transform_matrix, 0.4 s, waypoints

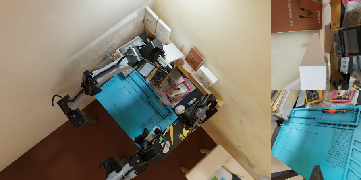R 274 -137 146, 53 58 -63, 35 -82 -46, 0. L 603 113 239, 71 -17 -68, -69 0 -72, 10. Camera 205 -138 1392, 13 16 -98, 78 -62 0
right matrix: 0.777 0.347 0.525 0.274 -0.025 -0.817 0.576 -0.137 0.629 -0.460 -0.627 0.146; gripper: 0.000
left matrix: -0.122 -0.694 0.710 0.603 -0.986 0.005 -0.166 0.113 0.112 -0.720 -0.685 0.239; gripper: 0.010

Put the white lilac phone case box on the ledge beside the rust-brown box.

right matrix: 0.777 0.347 0.525 0.274 -0.024 -0.817 0.576 -0.137 0.629 -0.460 -0.626 0.146
left matrix: -0.117 -0.721 0.683 0.615 -0.986 0.002 -0.166 0.117 0.118 -0.693 -0.711 0.214; gripper: 0.000
